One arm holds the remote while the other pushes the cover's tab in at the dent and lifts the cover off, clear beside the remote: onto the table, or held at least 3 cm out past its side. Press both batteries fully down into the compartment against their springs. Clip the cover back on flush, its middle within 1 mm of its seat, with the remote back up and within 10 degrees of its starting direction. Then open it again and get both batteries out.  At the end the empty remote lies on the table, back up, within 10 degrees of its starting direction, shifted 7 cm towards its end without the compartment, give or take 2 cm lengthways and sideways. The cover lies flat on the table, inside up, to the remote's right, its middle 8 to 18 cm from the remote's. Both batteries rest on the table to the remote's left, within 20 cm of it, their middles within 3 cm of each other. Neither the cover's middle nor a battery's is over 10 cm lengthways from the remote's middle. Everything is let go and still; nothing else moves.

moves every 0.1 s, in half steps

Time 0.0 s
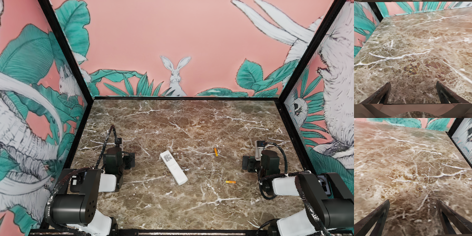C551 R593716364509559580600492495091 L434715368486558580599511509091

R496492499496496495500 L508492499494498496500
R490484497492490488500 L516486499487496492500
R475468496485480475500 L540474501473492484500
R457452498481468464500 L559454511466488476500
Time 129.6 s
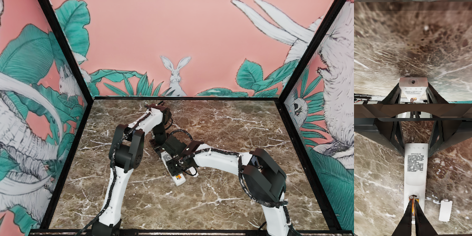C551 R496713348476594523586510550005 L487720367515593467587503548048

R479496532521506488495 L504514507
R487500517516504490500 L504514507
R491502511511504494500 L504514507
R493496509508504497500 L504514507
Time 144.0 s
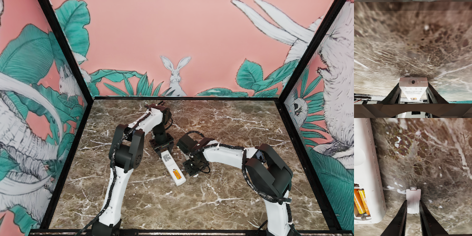C551 R519721348493599513586499551024 L487720367516593466587503549048

R501498502502500499505 L504514507
R503488501 L504514507
R503478501 L504514507
R503470501 L504514507
R503464501 L504514507
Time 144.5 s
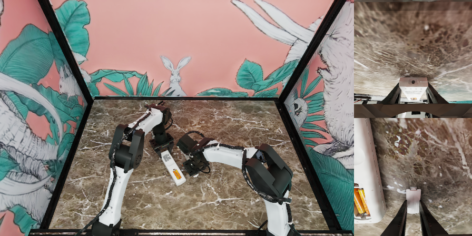C551 R519721348494599512586499551024 L487720367516593466587503549048

R501446502 L504514507
R496428506 L504514507
R472418505506502504500 L504514507
R454416501506502506500 L504514507
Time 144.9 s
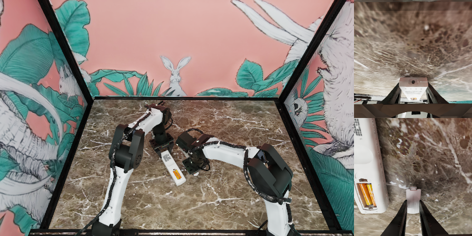C551 R518716348495599511586499551024 L487720367516593466587503549048

R427436489507502508500 L504514507
R407464477504502507500 L504514507
R417496474 L504514507
R433520477500506500500 L504514507
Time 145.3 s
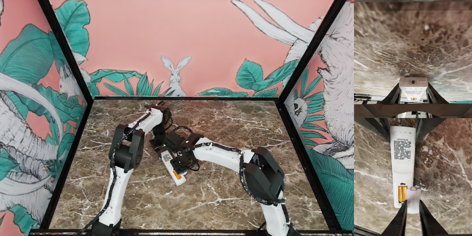C551 R504711345490599514585501553024 L487720367516593466587503549048

R464520487499508498500 L504514507
R480508496502508499500 L504514507
R485492505505506502500 L504514507
R486486507506504504500 L504514507
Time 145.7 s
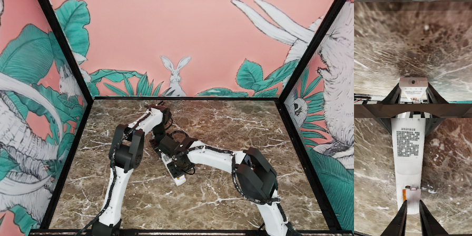C551 R502715343493599512586500551024 L487720367516593466587503549048

R486486507506504504500 L504514507
R486486507506502504500 L504514507
R486486507506502504500 L504514507
R486486507506502504500 L504514507
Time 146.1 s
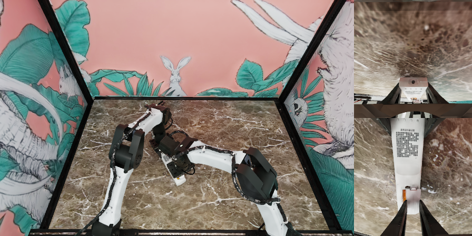C551 R502715344493599513587500550024 L487720367516593466587503549048

R487486505505502502500 L504514507
R489488504 L504514507
R494494502 L504514507
L504514507
